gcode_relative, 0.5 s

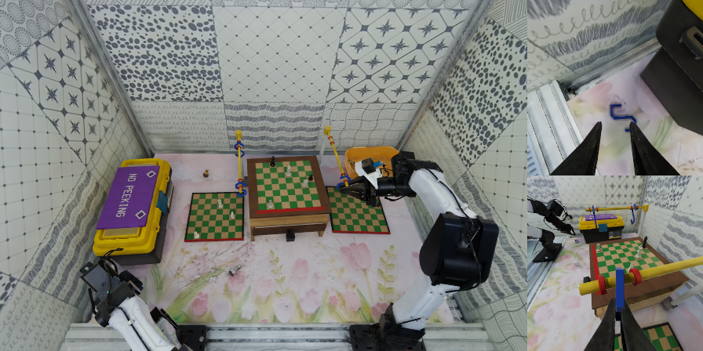R 369 -203 239, 18 93 -33, 98 -19 0, 5. L 118 469 72, 30 49 -82, 85 -53 0, 36. Camera -99 49 879, 63 -1 -78, 0 -100 1

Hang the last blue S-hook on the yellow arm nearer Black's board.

T1 G91 G1 X-6.0 Y-11.0 Z1.2 A0.1 B0.9 C-0.1 S26.1
T2 G91 G1 X14.9 Y26.5 Z-39.5 A1.6 B-0.9 C0.1 S36.4
